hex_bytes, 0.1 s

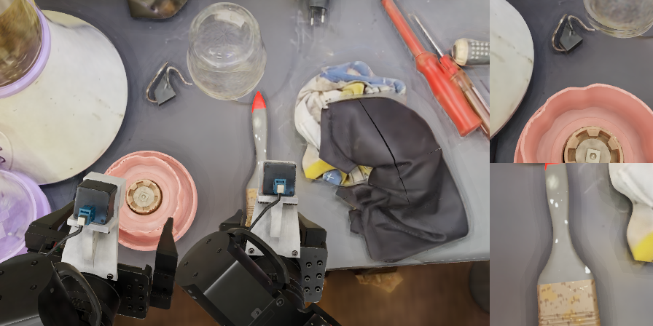R 25 761 88, 0 76 65, 100 4 -5, 58. L -125 722 85, 16 63 76, 98 1 -21, 94. Camera 824, 0 98 20, 100 0 0

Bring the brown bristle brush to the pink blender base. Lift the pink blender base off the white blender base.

82E7FF7677F881280D6148497FF766811818803000
